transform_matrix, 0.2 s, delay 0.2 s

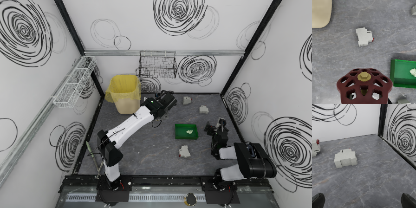R 345 -356 102, 93 -28 -24, -30 -95 -5, 93. L 323 47 253, 54 -1 -84, 6 -100 4, 31. Camera -130 64 888, 65 0 -76, 0 -100 0
right matrix: 0.217 -0.299 0.929 0.345 -0.118 -0.953 -0.279 -0.356 0.969 -0.049 -0.242 0.102; gripper: 0.093
left matrix: 0.842 0.059 0.536 0.323 0.073 -0.997 -0.005 0.047 0.535 0.044 -0.844 0.253; gripper: 0.031

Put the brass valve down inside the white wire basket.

left matrix: 0.746 0.107 0.658 0.326 0.116 -0.993 0.029 0.143 0.656 0.054 -0.753 0.319; gripper: 0.000
